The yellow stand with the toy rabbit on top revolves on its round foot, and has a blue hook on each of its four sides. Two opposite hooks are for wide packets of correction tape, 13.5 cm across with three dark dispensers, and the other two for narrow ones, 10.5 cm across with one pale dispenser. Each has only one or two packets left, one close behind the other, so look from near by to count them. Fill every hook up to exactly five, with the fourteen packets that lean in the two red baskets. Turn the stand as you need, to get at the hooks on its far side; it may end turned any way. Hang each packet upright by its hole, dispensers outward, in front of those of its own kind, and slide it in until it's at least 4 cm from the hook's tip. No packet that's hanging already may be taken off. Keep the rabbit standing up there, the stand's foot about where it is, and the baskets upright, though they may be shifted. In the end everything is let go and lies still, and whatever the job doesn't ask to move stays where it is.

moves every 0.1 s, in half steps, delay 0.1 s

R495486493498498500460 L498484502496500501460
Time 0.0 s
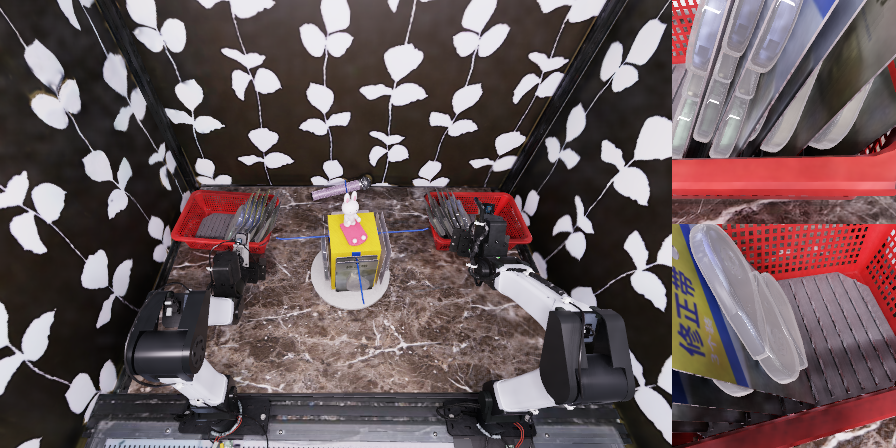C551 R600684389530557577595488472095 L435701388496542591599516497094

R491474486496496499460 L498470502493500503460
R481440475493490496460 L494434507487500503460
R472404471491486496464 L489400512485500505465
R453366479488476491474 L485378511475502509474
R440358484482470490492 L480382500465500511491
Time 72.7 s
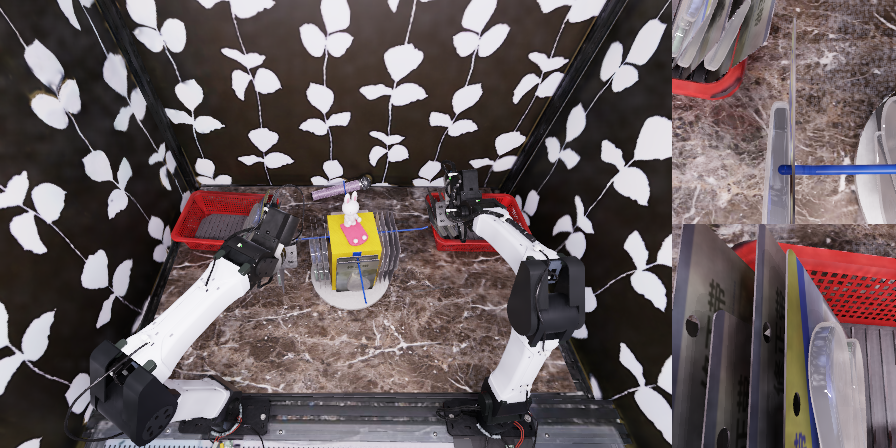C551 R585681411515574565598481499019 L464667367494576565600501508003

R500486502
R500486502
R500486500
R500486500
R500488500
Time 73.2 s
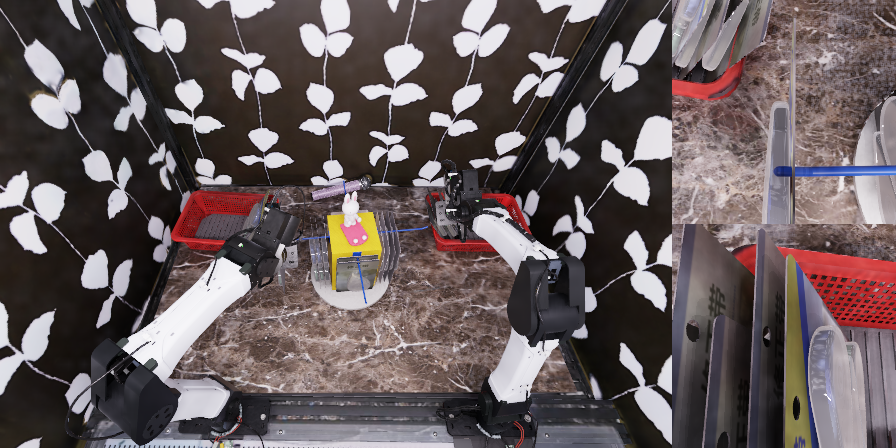C551 R585681411515574566598481499019 L465668368494576565600501508003

R500488498
R500488498
R500488498
R502492498
R502496500
hold
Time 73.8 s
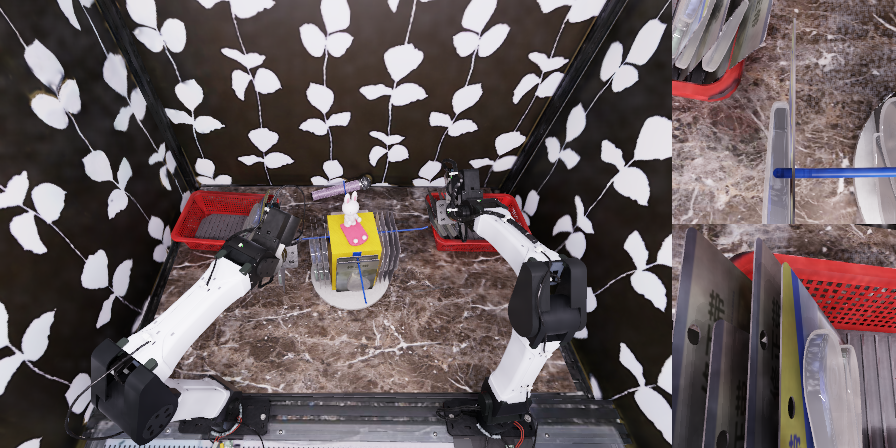C551 R585679411515573567598481499019 L465668368494576565600501508003

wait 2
R508502500500502498500 L514500503500498500498
R516502500499502496500 L525502508
R531502499498500491500 L547500511
R543502499497500487500 L557490513503494495498
R549500499497502485500 L566490509501494494498
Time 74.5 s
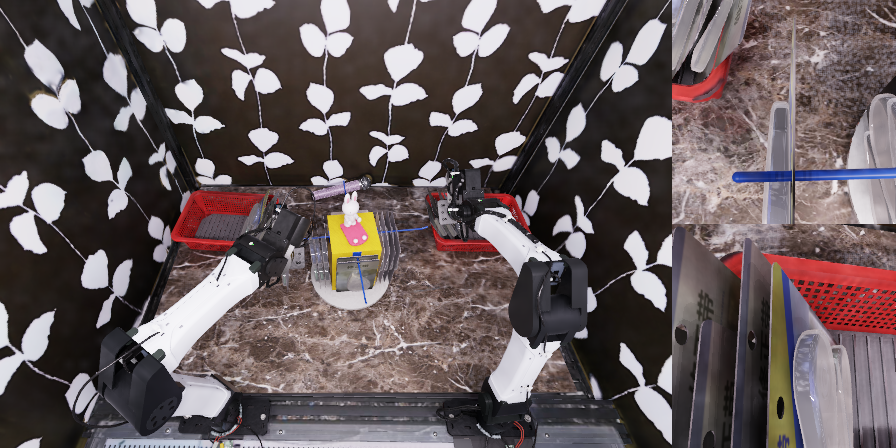C551 R588679411518572567597478499019 L471669369493576565600504506003

R550500497496502483500 L566490507501494494498
R540500497497500485500 L554492504499492494498
R531500497496500489500 L541492501499492496498
R519502498497500493481 L519492498499492496514
R511502498499500496481 L503494497498492498509
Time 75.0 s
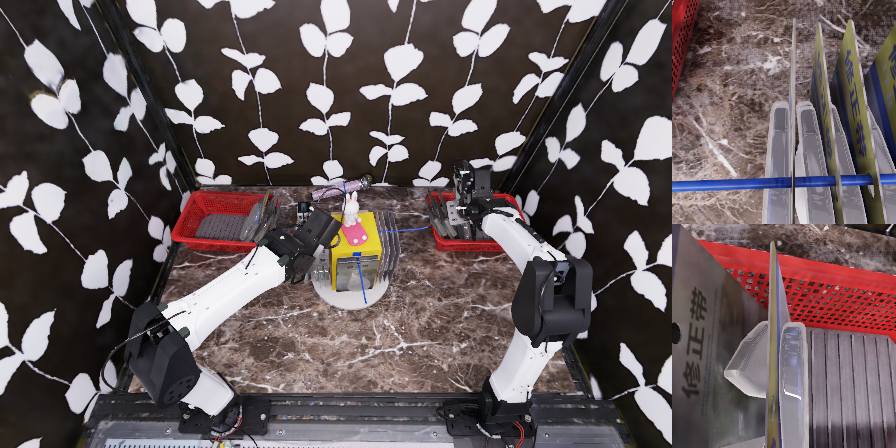C551 R595679411523572565595470499006 L483669371494575566600502507005

R506502499498500498494 L495490495498494498506
R504502499 L495490495498494498500
R504502499 L495480493
R506502499 L496470489
R507488497 L499460487498496500508
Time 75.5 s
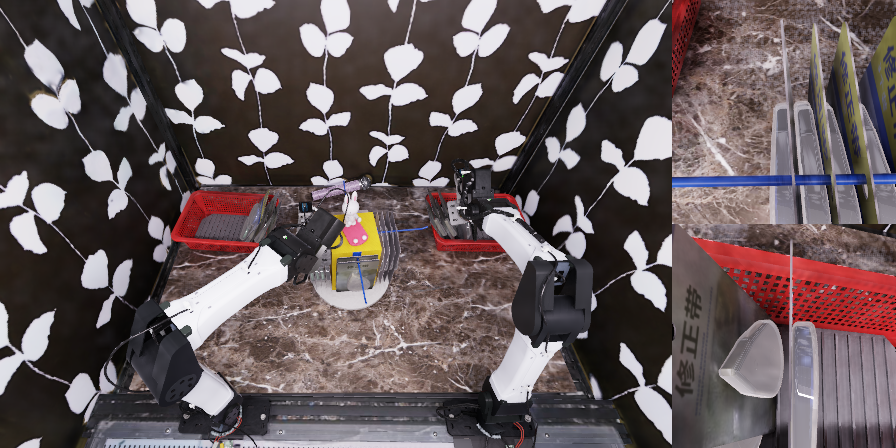C551 R595679411523572565595470499003 L483668370493575566600502508012

R507472497500500500498 L497458487496498499508
R507442497499502504498 L490458488496498501505
R508414500500502508498 L488460489493496503500
R506420501502502509498 L488474489493498503500
R500424502501500515498 L480484500493498505500
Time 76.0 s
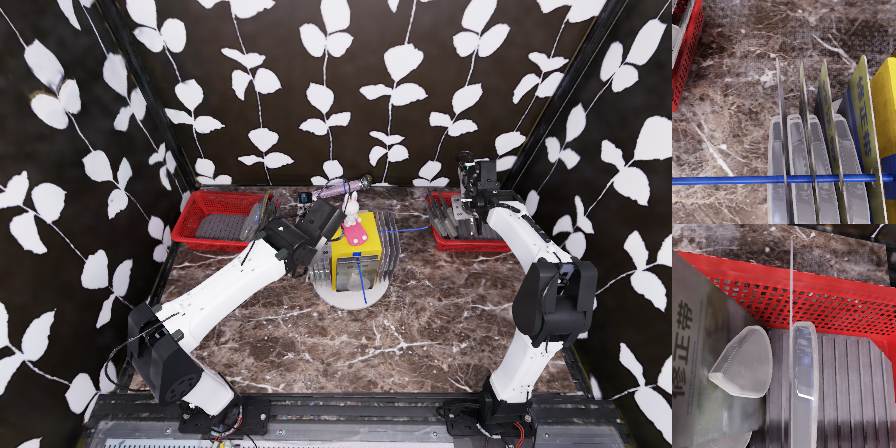C551 R597669412524571566595470497003 L484659370495574567600500508019

R491432496496498520498 L468494505492500506500
R487420501496498526498 L466492513494502507500
R487422495497498530498 L462490524495504505500
R484444480492498535498 L463492529495508505500
R481464467486498536498 L466490531497510503500
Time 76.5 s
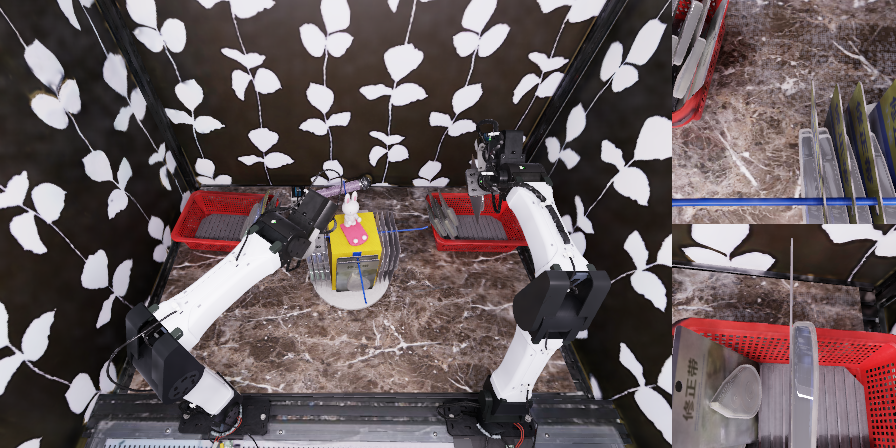C551 R598648411517570570598480497003 L477659374490574566599506509019

R477484446486498534498 L469490536498512502500
R475498429487498530498 L470490540498514502500
R475506412488498526498 L470492542498514502500
R476492404495498521498 L471494545500514502500
R478480405502500519498 L475494546500514502500
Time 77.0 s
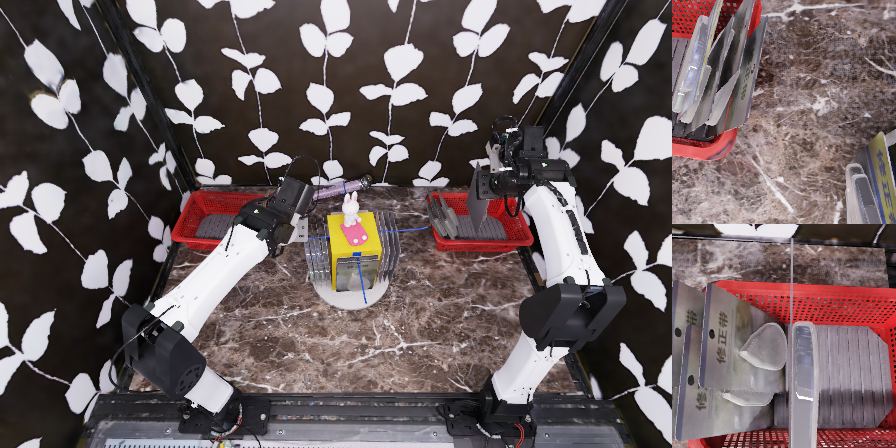C551 R597646398508576564600492498003 L467659381489574566599510506019

R482482408505500515498 L475492548500514502500
R484490443503500513498 L488492534500512500500
R481496447503498513498 L488492536500512498500
R478502444501498513498 L485492540500512498500
R473508426499498512498 L474494550500512498500
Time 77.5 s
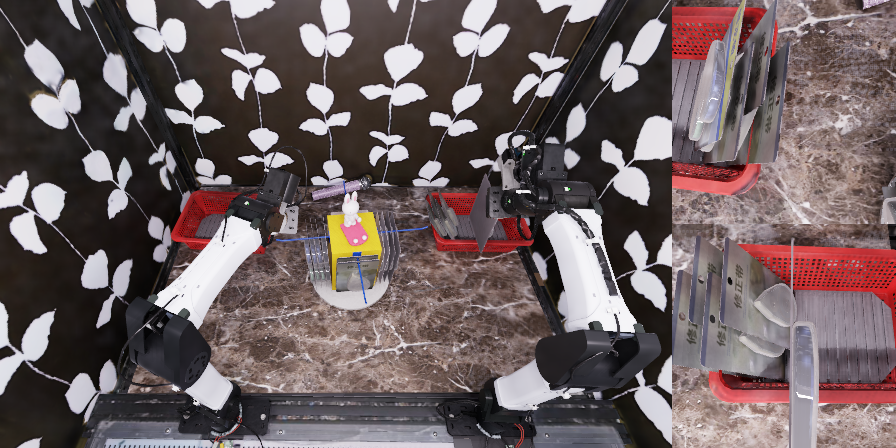C551 R595645382505576564600495498003 L462660389489575566599514501019

R452504440504494511498 L474500554502512500500
R427512459504490511498 L478504552502514500500
R413526476502486509498 L482506551502514498500
R415544493502488509498 L484508554504512499500
R428552500505494507498 L481508555504512499500
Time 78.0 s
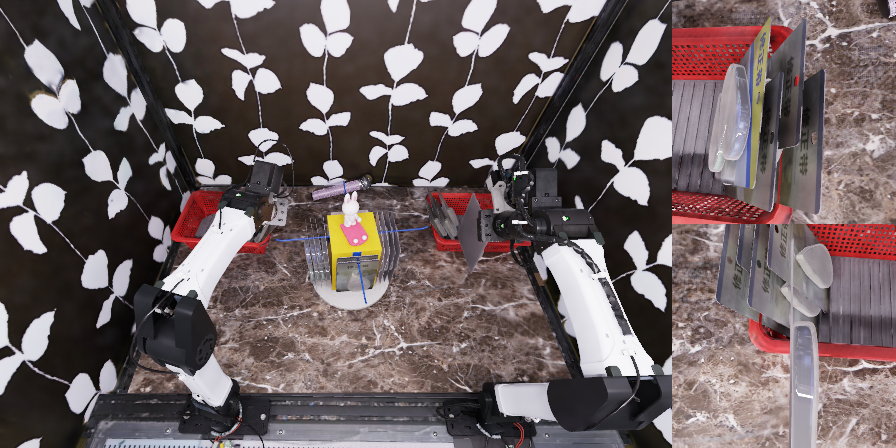C551 R584649370498577564600497506003 L454664398488575565598517498019

R441546507506500508498 L484506552505512497500
R440540513511502507498 L484508554505512497500
R440532519513504507498 L486508552505512497500
R450524520512504509498 L492502545505510497500
R458512530512506509498 L498500538505510495500
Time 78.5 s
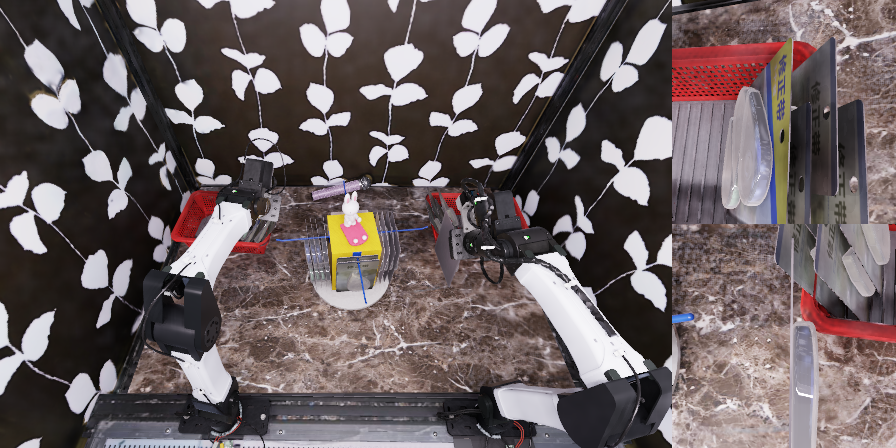C551 R573662369496578562599497510003 L449669406488575565598520494019

R467504538512506509498 L499494531505508495500
R465504539511506507498 L500492529505506495500
R467514538505504505498 L498494526505506495500
R473518531503504507498 L499494522505506495500
R477514528503504507498 L500494520503504495500
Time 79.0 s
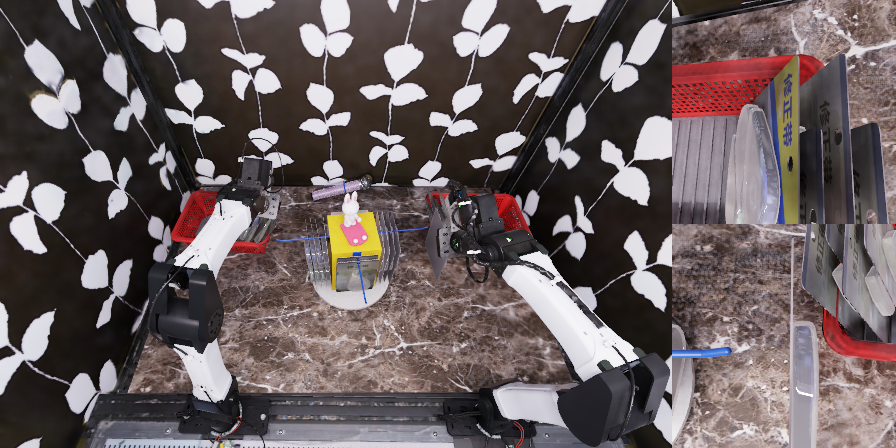C551 R569663373496575566600498509003 L448671410489574567597521492019

R478508526503502507498 L500496518503504495500
R478508526 L500500518501504494500
R475510527 L500498518503504495500
R475506527 L498498520503504495500
R476500523503502505498 L500494516504504493500
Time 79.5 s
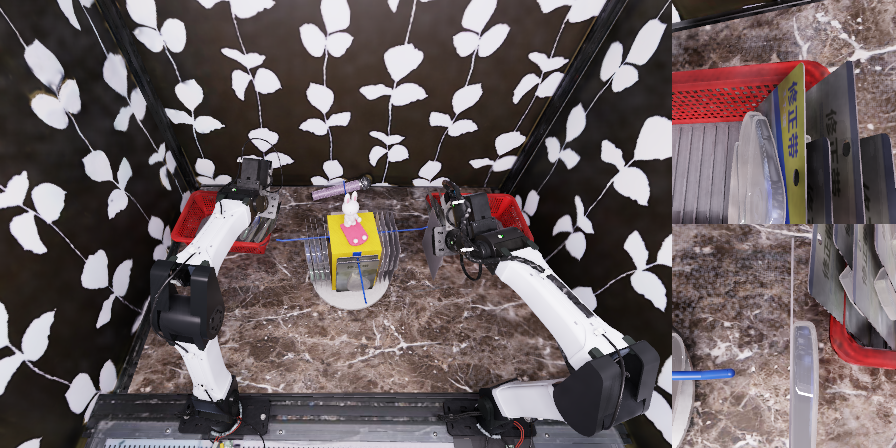C551 R567666376496576565600498508003 L447672412489573567597522492019

R479494520505502505498 L501494513502504492500
R482490516505502505498 L504492511502504492500
R484490517505502507498 L504492509501504494500
R486490517505502507498 L504492509501504494500
R484490517505502507498 L504492509501504494500
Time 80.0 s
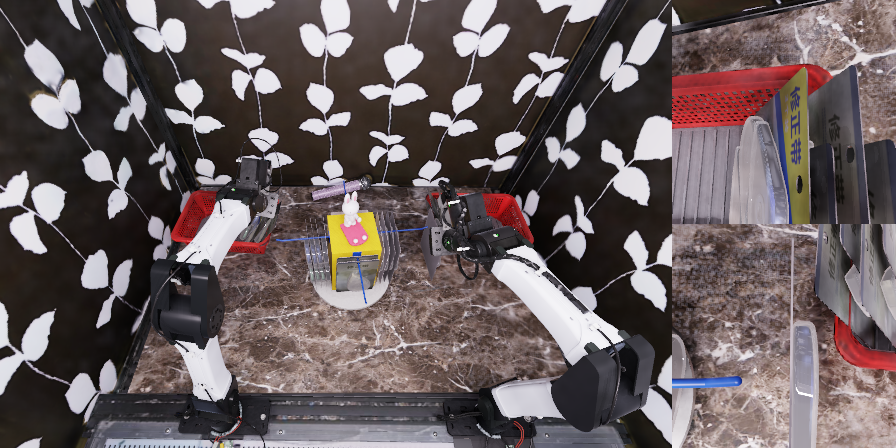C551 R567667377497576565600498508003 L447672412490573567597522491019

R486490515505500505498 L503492507501502494500
R490490510505500505498 L503496503
R495492505
R496496501
hold
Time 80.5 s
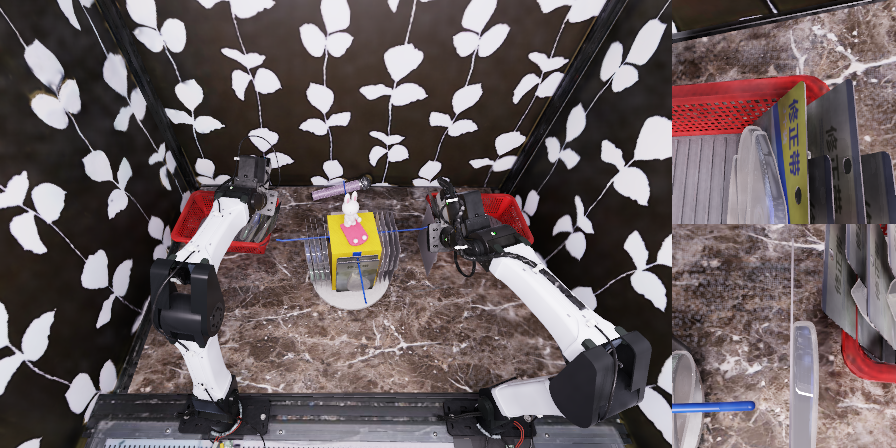C551 R565665378495574567600500507003 L447671413492573568598520491019

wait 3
R494504499498498500498 L498508500
R490506498498496500498 L496514499
R486508497496496499498 L497526497
R486510497496496499498 L497534497
R490510498 L497534495
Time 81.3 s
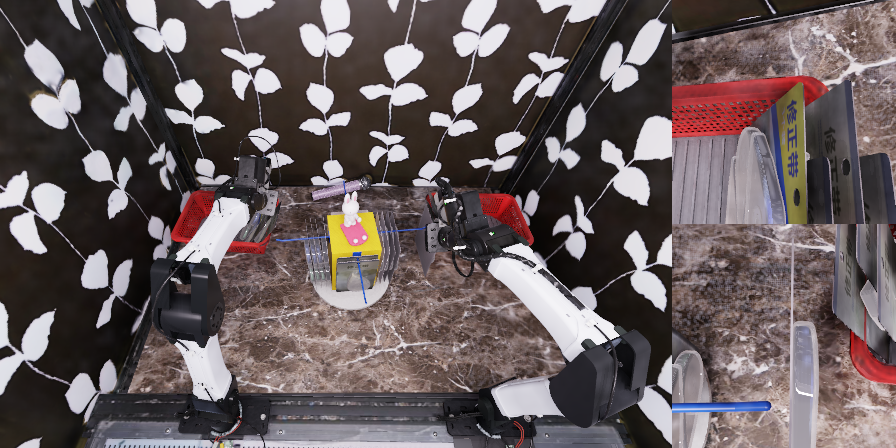C551 R563665378494574567600500509003 L447673413492573568598520491019

R495510497497498497498 L497530497
R495510497 L498524500
R495512497497498497498 L497526497
R495512497 L497524497
R491512496496496499498 L497524497
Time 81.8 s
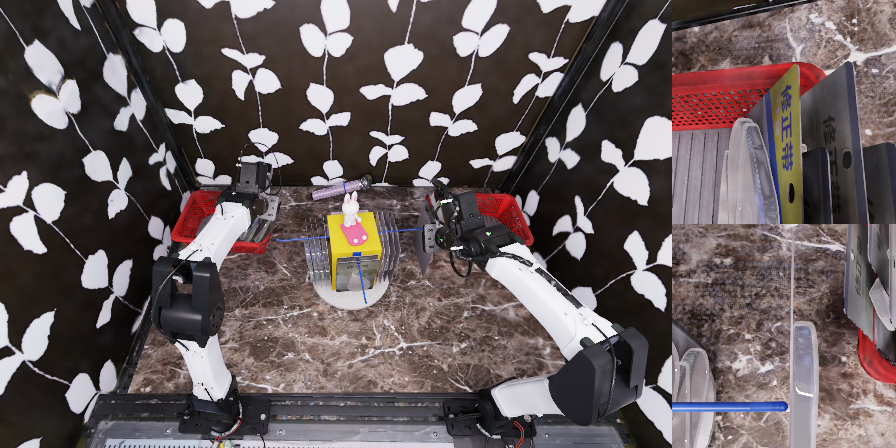C551 R562666378494574567600500510003 L447677413492573568598520490019

R486514497494494499498 L497522497
R486514497494494499498 L497522497
R487514495496494499498 L497518495
R493510494 L497512497
R499506496 L497510497
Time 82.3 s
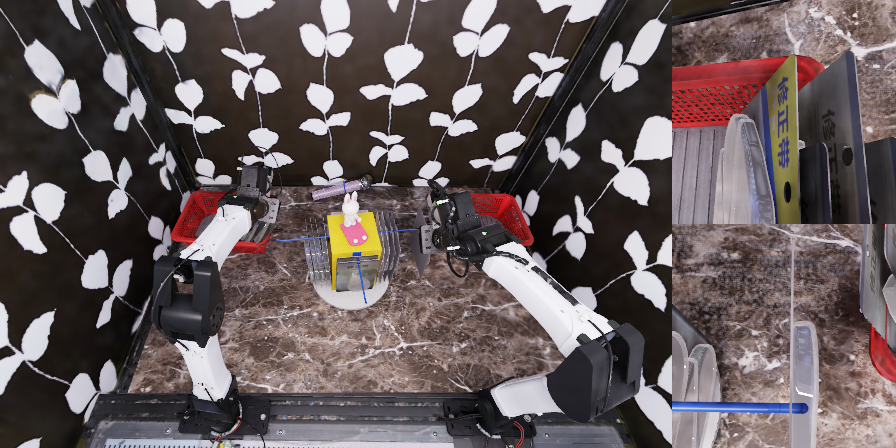C551 R560667378493575565599500511003 L447678413492573568598520491019

R499506496 L497512495
R499506496 L497512495
R499506496 L497508495
R499506496
R501506496
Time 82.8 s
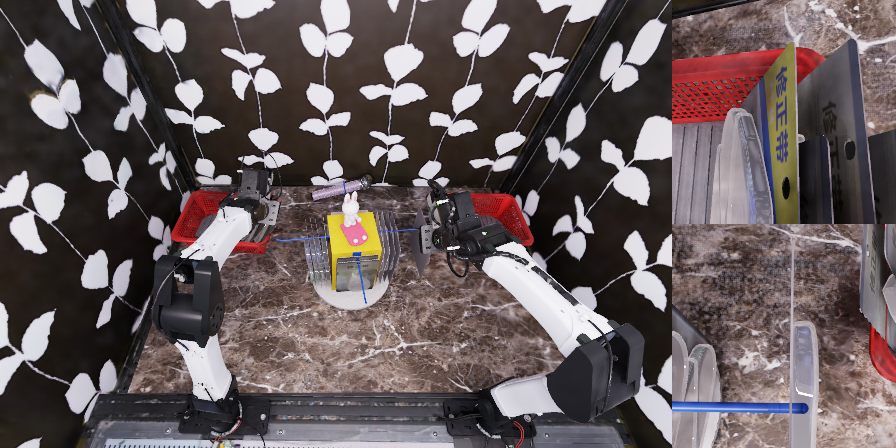C551 R560667378493575565599500511003 L447680413492573567598520491019

R501506496 L500496500
R501506496 L500496498
R502504498 L500496498
L500496498
L500494498
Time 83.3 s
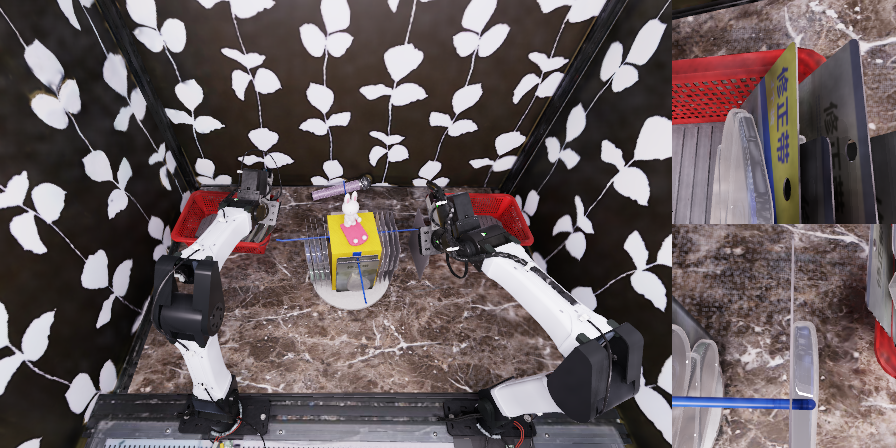C551 R560668378492576565599500512003 L447681413492573568598520491019

L500494498
L500496498
L500496498
L500496498
L500496498
L500496498
L500496498
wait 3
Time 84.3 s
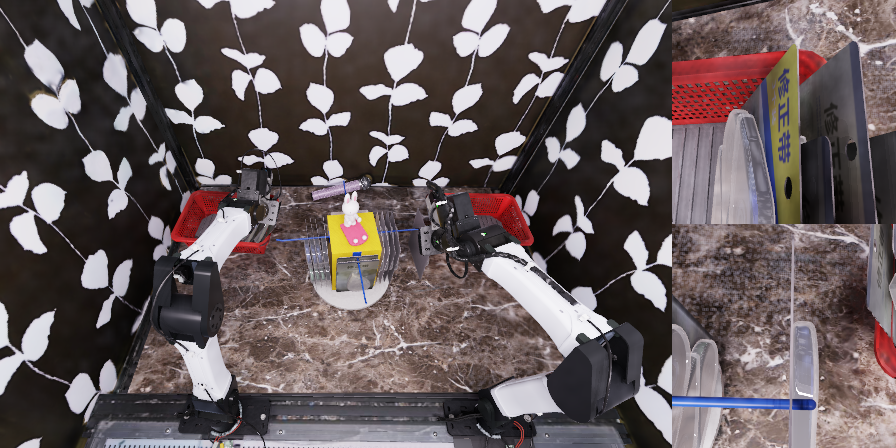C551 R560668378492576565599500513003 L447680413492573568598520491019

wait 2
R490500498500504500498 L492502500499500504500
R479502495 L484502500499500506500
R461504493 L469500501498500510500
R446504492 L457500501497500514500
R442504495500506502498 L451500501498500518500
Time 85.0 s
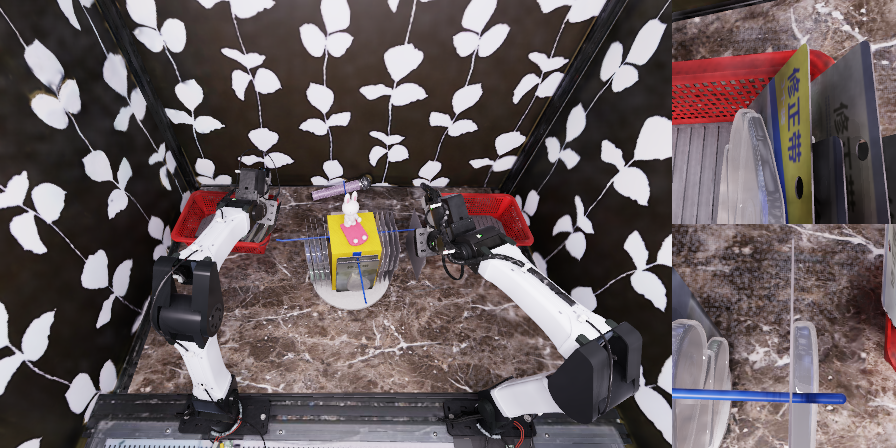C551 R555668376492575565599499514003 L444680413490573568597521492019

R439504499500506502498 L451500501498502520500
R446502502500508502498 L457500501498502520500
R456500502500508502498 L465498500498502518500
R476498505500508502514 L475498501499500514481
R490498506500508502509 L484498500500500510481
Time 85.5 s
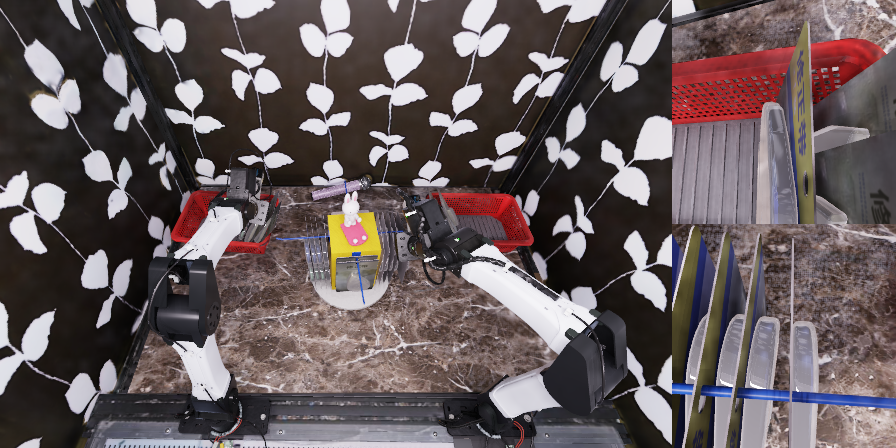C551 R545669375491575566599499514005 L438680413486573567596527491006

R498496508498508500506 L486500499498500508494
R499496506498506500500 L496504499
R498488502 L496504499
R499486496496504499500 L496504499
R498478491494504499500 L496488499
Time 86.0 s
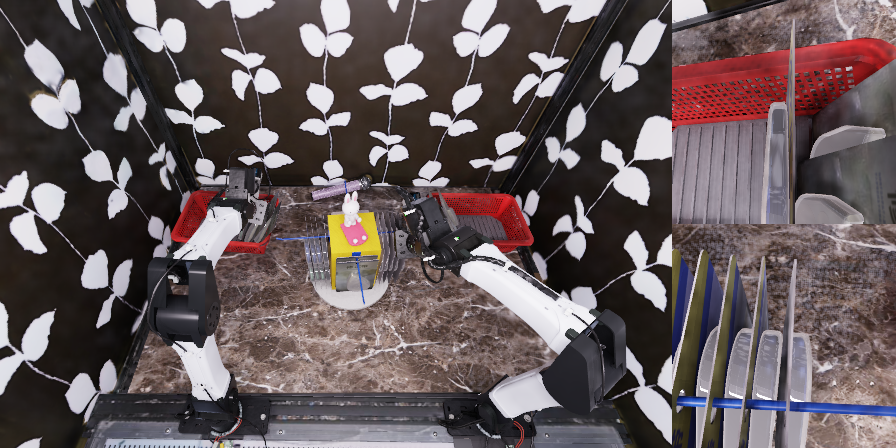C551 R545666376492573567599500512012 L437679413484572568595530491003

R499472487494504499500 L495472497
R501468486493504496508 L495444495497500495498
R505468487493504496508 L495416497500500492498
R505480487491504496505 L498416502504500491498
R515496497491504494500 L502412502505500487498
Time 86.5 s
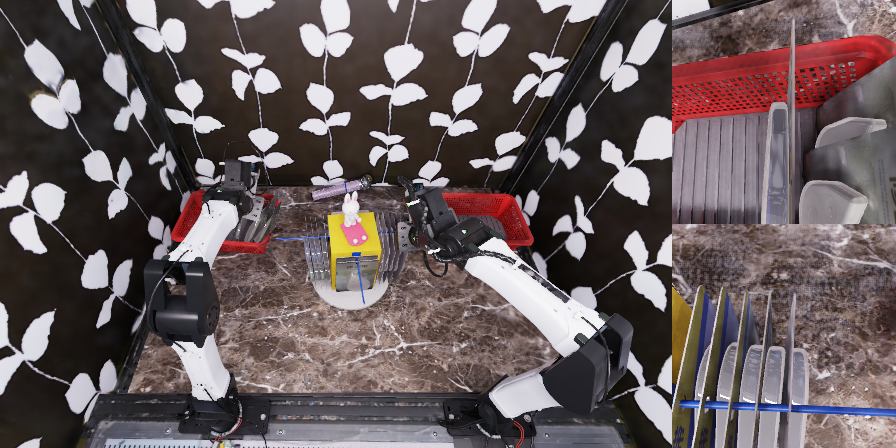C551 R545657375491572569599501512019 L435671412485574566595528490003

R525508508490506492500 L505414497500500482498
R532510520490506492500 L503402497501498478498
R527510518492504492500 L504428501502498482498
R528512523492502492500 L505454487495498478498
R529514527492500490500 L507472469487500475498
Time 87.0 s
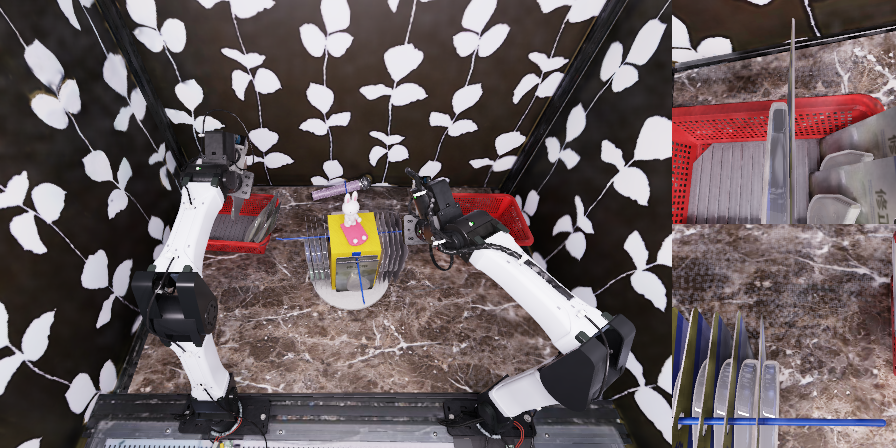C551 R549656378495572569600499508019 L435652411491572569597520491003

R533512534492502490500 L507456461488500471498
R538512539492502490500 L506456446496500474498
R536512541492500490500 L508472430497500477498
R535514543492500492500 L511486412496500481498
R522514530491498494500 L511482435500500484498
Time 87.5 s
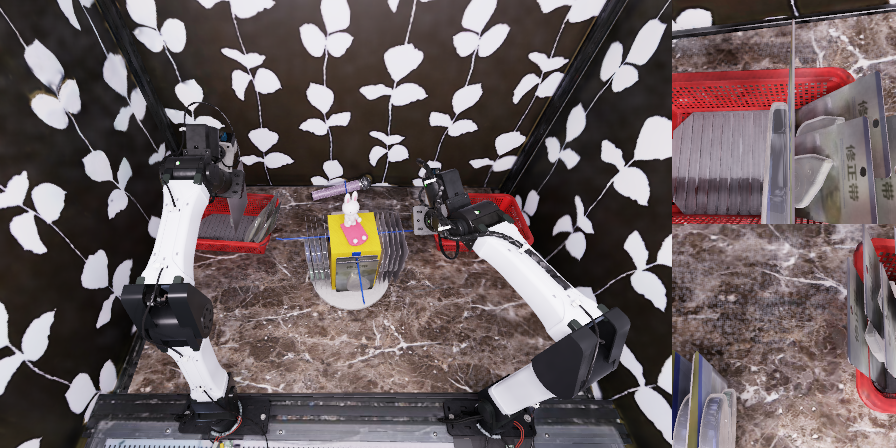C551 R558655386501572569600494504019 L434647399500577563599507491003

R520514529493498494500 L507478440505500487498
R521514533493498494500 L503486439505500489498
R529512543494498492500 L503496425502500490498
R522514538495500495500 L504488448506500493498
R520518537495498495500 L506484446508500494498
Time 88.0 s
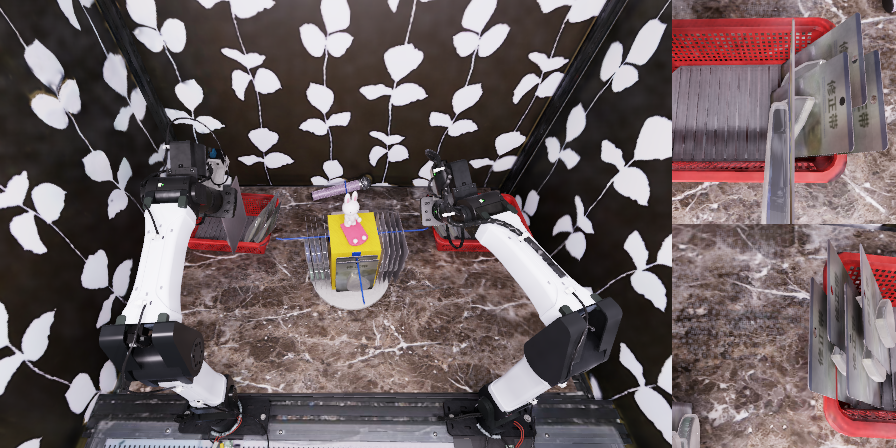C551 R565656392506573568599490502019 L434645383504578563600503491003

R519520541495498495500 L507488440505500495498
R524522550495500495500 L506496426503498495498
R519520541 L506492448505498495498
R517524541 L521496451505494495498
R517524543497498497500 L537506453503490495498
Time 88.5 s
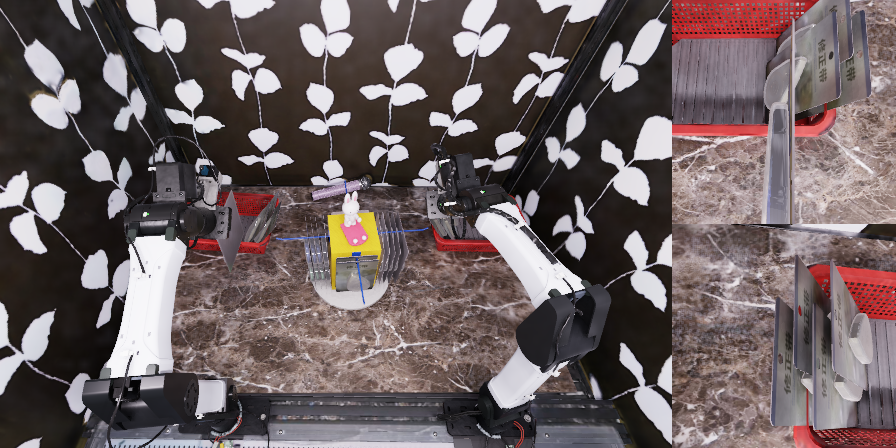C551 R570658398509573568599487501019 L434644370504576565600502492003

R523526552498500498500 L548516443501486496498
R517526541 L535506461503488497498
R515530542497498497500 L531516480504480499498
R516532549497498497500 L535536500504472499498
R519534553497500497500 L546550506504472499498
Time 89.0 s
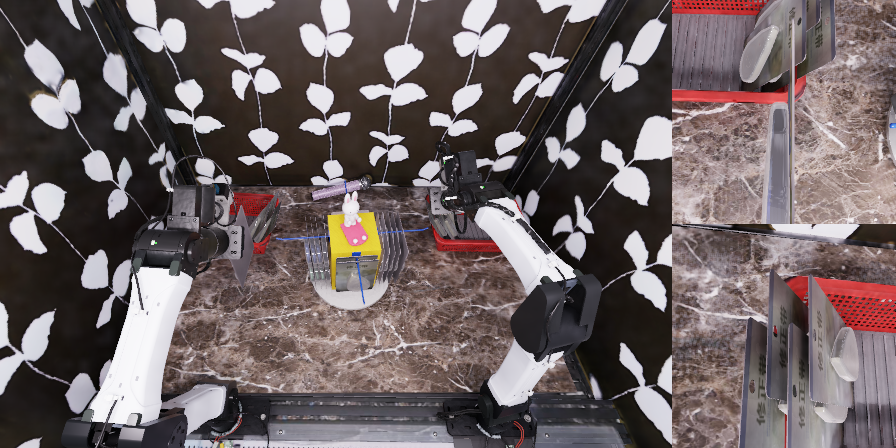C551 R575661406512572568599484500019 L445649359502577563600501495003

R521542552 L546550516509470498498
R518542547497500497500 L533540528515468497498
R513536542 L524530532517468496498
R510530539 L522520540517474496498
R509526535498498500500 L520510546517478496498
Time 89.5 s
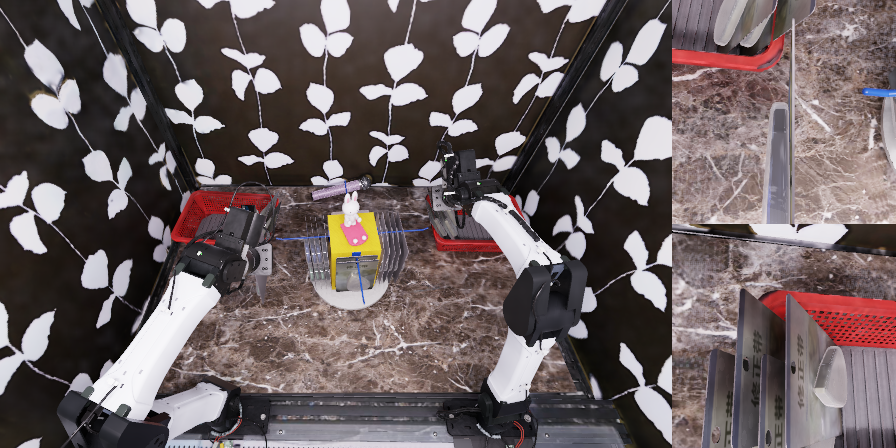C551 R579667413514573567598482498019 L454662359496578562600501504003

R507524532 L520508548515482497498
R504524528 L519510543511484498498
R501524523498500500500 L516508536509488498498
R500524518 L513504534508490500498
R500524518 L511502531508492500498
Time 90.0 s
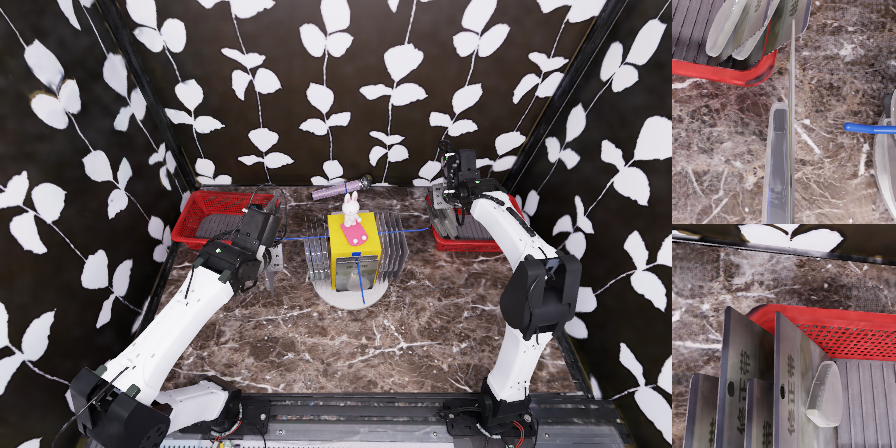C551 R581668416515571568598481498019 L458664363494577564600500510003

R502526519 L511504531508492500498
R504532517494500499500 L511504531506492499498
R506530518494500499500 L511504531506494499498
R507524516 L510502527506494501498
R505520513 L509498523506494501498
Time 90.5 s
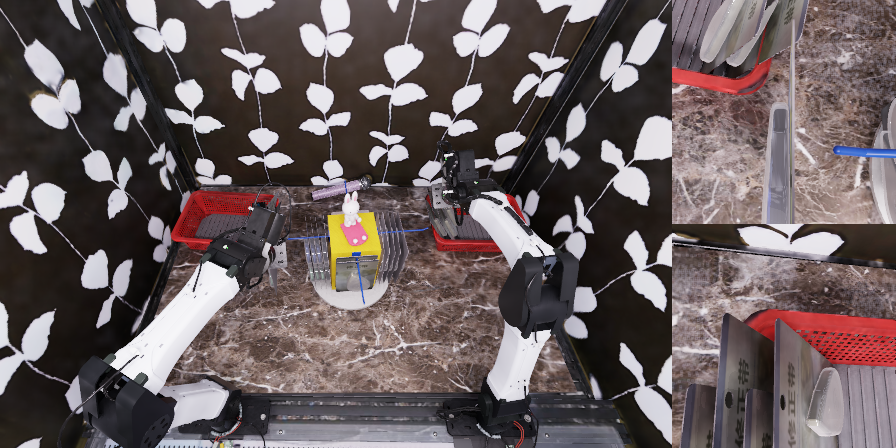C551 R581670418515571568598481498019 L459666366493576564599500511003

R501518513 L506494520506494499498
R499518512 L504494517506494499498
R499518512 L504492517508494500498
R500520510 L504492517508496500498
R501518506494500501500 L503492515506496499498
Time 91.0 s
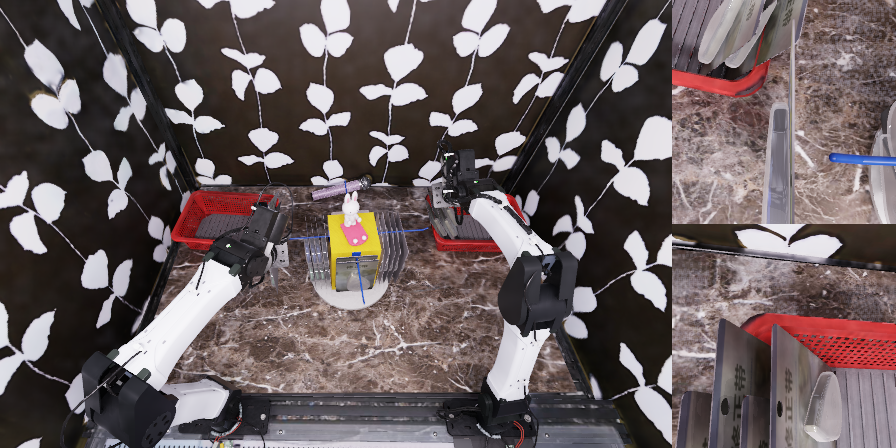C551 R581671419515571568598481498019 L460666367492576565599500512003

R502514502 L502494511
R500504500 L501496506
R499502496 L501494504
R497504493 L502494502
R499504496 L502494500
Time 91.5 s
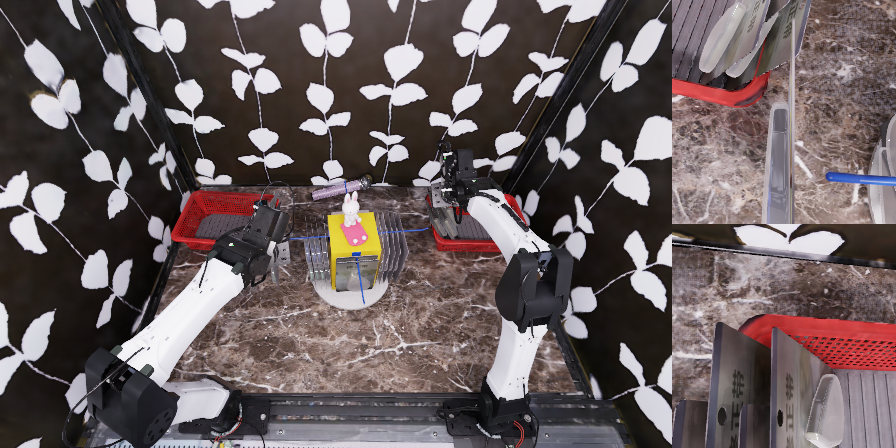C551 R582672420516572567598481498019 L460666368491575566599500514003

R499502496 L502496500
hold
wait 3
L503500503500504502498
L507500506498508502498
L507500506498508502498
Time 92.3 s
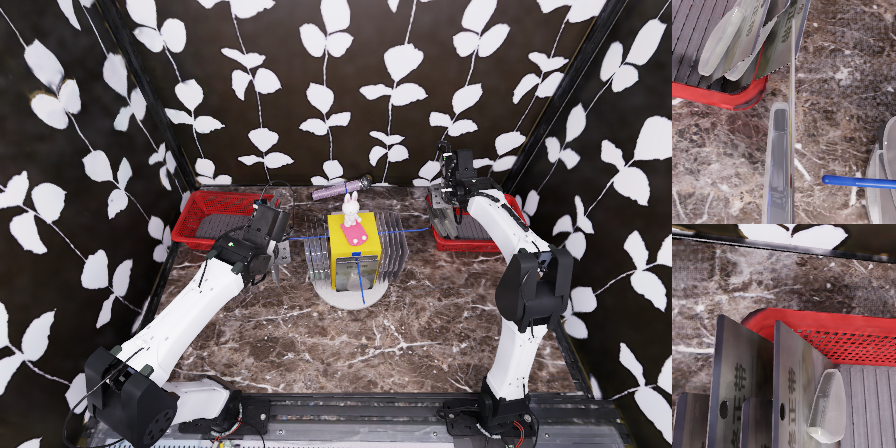C551 R582672419515573567598481499019 L460665369492574566599499513003

L505502503498508502498
L506502499498506500498
L506504499498506500498
L506504499498506500498
L504504499498506500498
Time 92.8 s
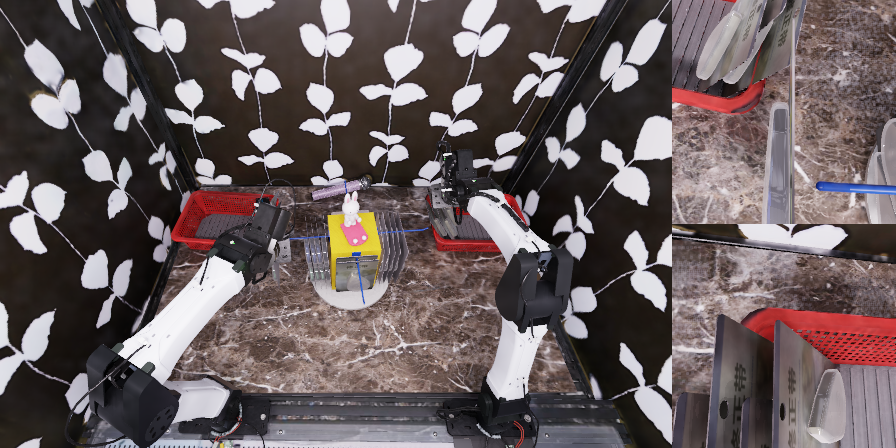C551 R582672419515573567598481499019 L460665369492574566599500512003

L504504499
L502502498
hold
hold
hold
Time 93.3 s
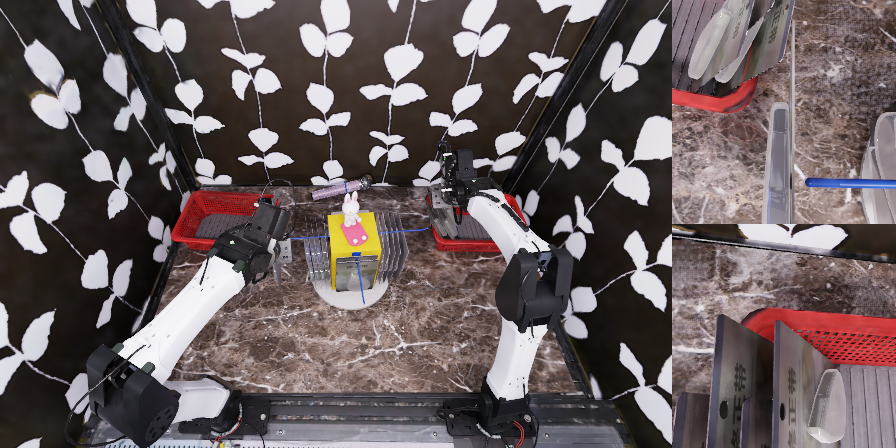C551 R582672419515573567598481499019 L461665369494575566600500509003

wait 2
R502508500 L502506500
R502514498 L506510499498502502498
R502524498 L511512498
R502524500 L513516497495504503498
R503510505 L511514498495504503498
R503504507506500501500 L511514498
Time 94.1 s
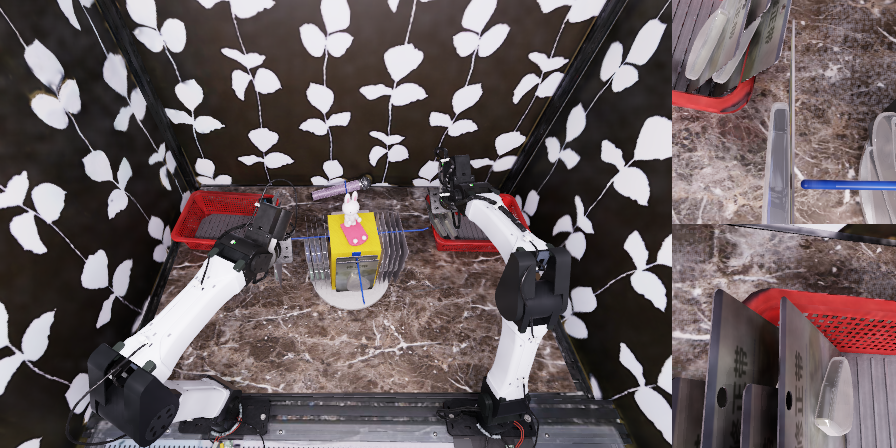C551 R582678418516575564598480499019 L462666370494575566600500508003

R503502507508500502500 L511512496
R501508504 L513512497498504502498
R502502502 L511510496
R501496506506500501500 L511512496
R501498506506500501500 L511510496
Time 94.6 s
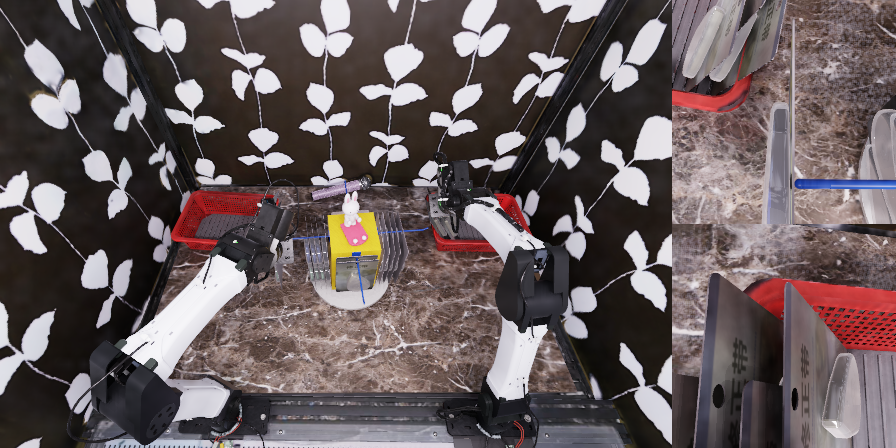C551 R582681418516575565598480499019 L462666370494575565600501508003

R499498504 L511510496
L511512496
L511512496
L511512496
L511510496
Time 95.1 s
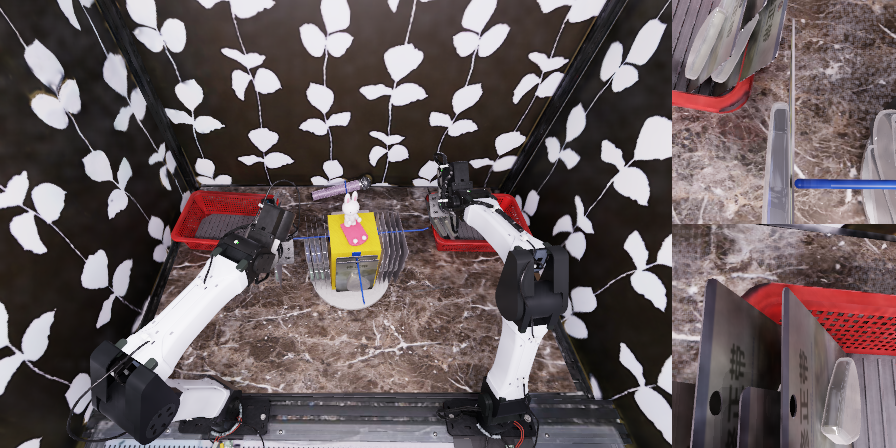C551 R582681419516574566598481499019 L462666370493575566600502508003

L509508498
R500496498 L506506499
R500496498 L494500501
R500496500 L491496502
L492496500
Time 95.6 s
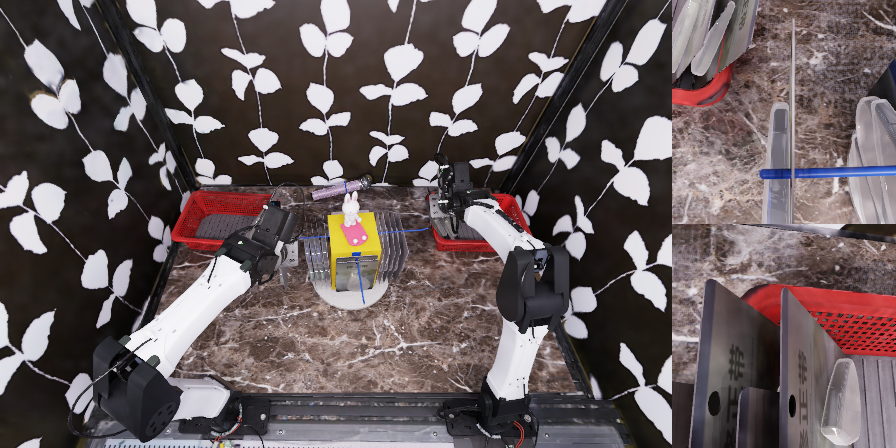C551 R582681419516573566598481498019 L466668369497576564600500504003

L492496500
L492496500
L492496500
L492496500
L492496500
L492496500
L494498499
L496498499
hold
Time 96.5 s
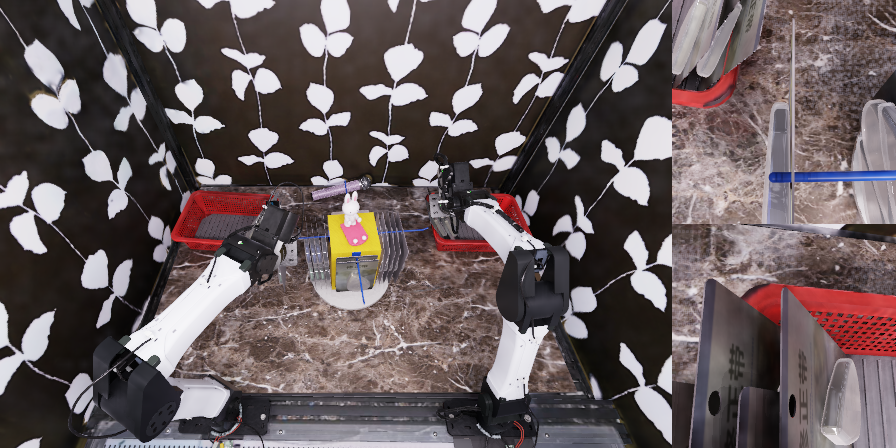C551 R582681419516573566598481498019 L465668369495576565600501506003

hold
hold
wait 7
L512502503
L523502505500498500498
L541502507
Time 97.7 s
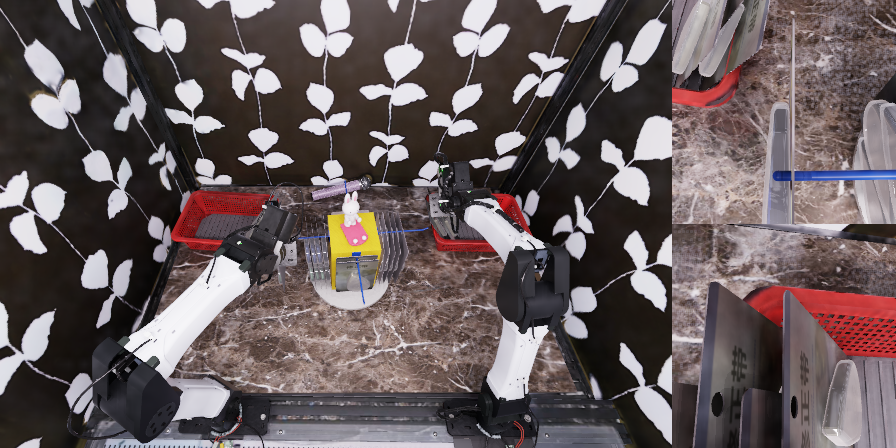C551 R582681419515573566598481499019 L464668369495576565600501507003

L555504510
L548502513
L542498512
L537496510
L537496510
